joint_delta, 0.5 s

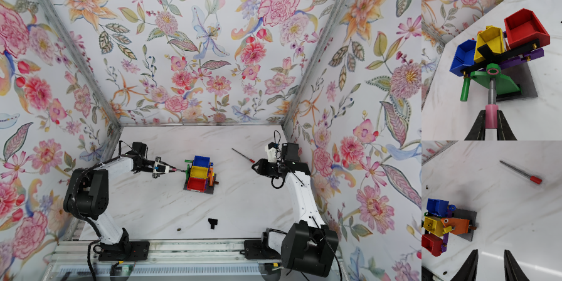R joints -12 71 57 -48 -32 5, 300 -277 189, 50 43 -75, 0 -86 -50, 31. L joints -5 102 59 -25 62 100, 335 128 121, 9 -89 -44, -85 16 -50, 14. Camera -120 -61 901, 64 0 -77, -1 -100 0

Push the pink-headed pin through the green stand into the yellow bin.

L474479469568479440486
